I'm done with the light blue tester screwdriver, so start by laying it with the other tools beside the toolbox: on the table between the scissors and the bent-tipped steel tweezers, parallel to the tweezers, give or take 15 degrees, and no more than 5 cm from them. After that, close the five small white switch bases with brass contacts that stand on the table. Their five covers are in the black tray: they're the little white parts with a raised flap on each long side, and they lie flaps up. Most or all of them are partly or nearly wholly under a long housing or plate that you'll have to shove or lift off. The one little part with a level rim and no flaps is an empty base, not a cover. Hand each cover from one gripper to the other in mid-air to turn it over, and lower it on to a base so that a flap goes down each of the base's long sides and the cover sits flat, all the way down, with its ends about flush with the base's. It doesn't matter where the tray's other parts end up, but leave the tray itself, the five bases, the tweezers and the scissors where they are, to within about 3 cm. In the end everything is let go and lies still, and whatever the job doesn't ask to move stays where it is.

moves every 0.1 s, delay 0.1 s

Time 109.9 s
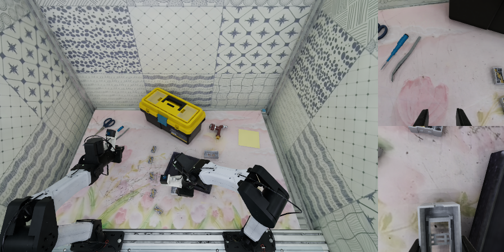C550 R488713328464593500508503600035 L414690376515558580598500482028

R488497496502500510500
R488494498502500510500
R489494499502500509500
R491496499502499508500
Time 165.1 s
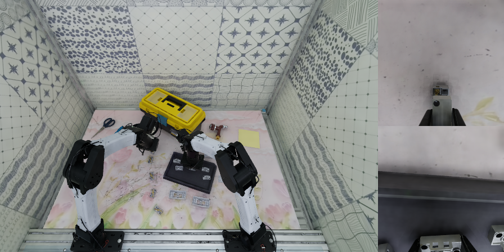C550 R503717360500600498598499478035 L449710388511594533597497476019

L495492496493501490490
L497491495493502490490
L499489495493503490490
L498490495494503490490
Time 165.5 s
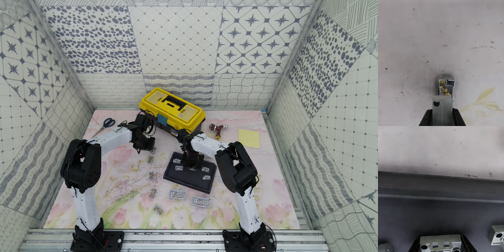C550 R503717360500600498598499478035 L447709387519595525597486479019

L498493496495503492490
L500495496497503494490
L502494499499502496490
L502494500500502497490
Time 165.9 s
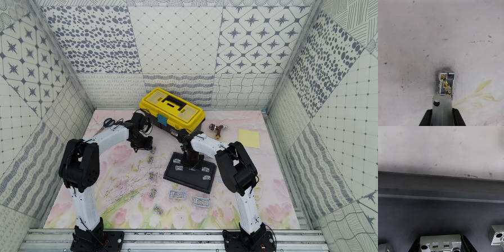C550 R503717360500600498598499478035 L446709385523595521596481479019

L501495501500502497490
L501495501500502497490
L500495502
L499496502
